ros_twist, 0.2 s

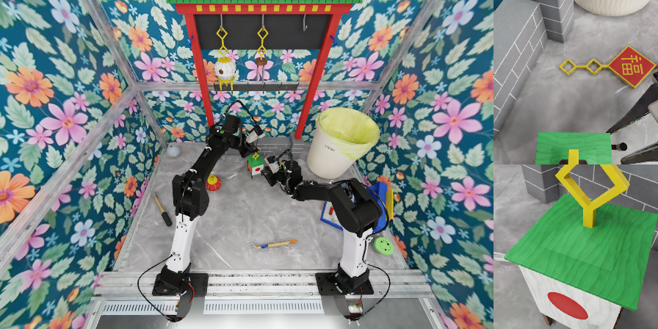R 477 -35 89, 67 65 -36, 70 -71 1, 30. L 518 13 201, 27 -73 -62, -94 -34 -1, 5. Camera -46 62 799, 62 0 -78, 0 -100 0

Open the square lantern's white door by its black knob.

right_twist: {linear: {x: 0.001, y: -0.001, z: 0.002}, angular: {x: 0.00, y: 0.00, z: 0.02}}
right_gripper: {position: 0.026}
left_twist: {linear: {x: 0.000, y: 0.000, z: 0.000}, angular: {x: 0.00, y: 0.00, z: 0.00}}
left_gripper: {position: 0.000}
